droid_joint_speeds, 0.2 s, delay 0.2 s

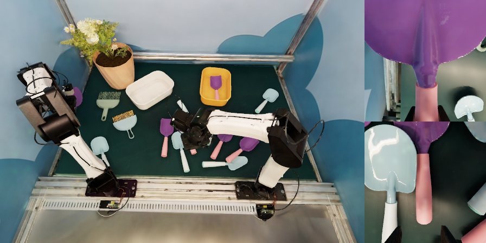R joints 63 98 68 -53 6 43, 174 -27 69, 16 4 -99, 31 -95 1, 43. L joints 38 109 94 -75 0 28, 284 517 113, -2 0 -100, 14 -99 0, 22. Camera -189 27 820, 54 -1 -84, 2 -100 2

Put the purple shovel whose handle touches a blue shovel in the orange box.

[-0.03, 0.19, -0.18, 0.34, 0.01, -0.04, 0.52, 0.00, 0.00, 0.00, 0.00, 0.00, 0.00, 0.90]
